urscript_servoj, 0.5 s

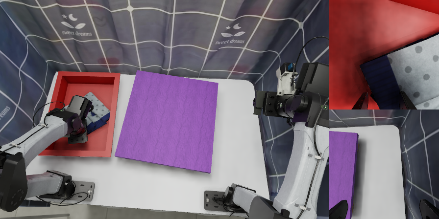R joints -13 77 98 -83 -5 -11, 277 -362 310, 48 -3 -88, -3 -100 1, 92. L joints -12 79 39 -45 -14 -115, 219 305 32, 13 22 -97, 96 22 17, 39. Camera -37 -46 920, 40 1 -91, 7 -100 2
servoj([-0.2352, 1.3445, 1.7104, -1.4471, -0.0899, -0.1865]) # right
rq_move(0) # right
servoj([-0.2084, 1.3865, 0.6859, -0.7931, -0.2393, -2.0096]) # left
rq_move(148) # left

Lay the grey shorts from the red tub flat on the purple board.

servoj([-0.2075, 1.3793, 0.7000, -0.8213, -0.2398, -2.0079]) # left
rq_move(149) # left
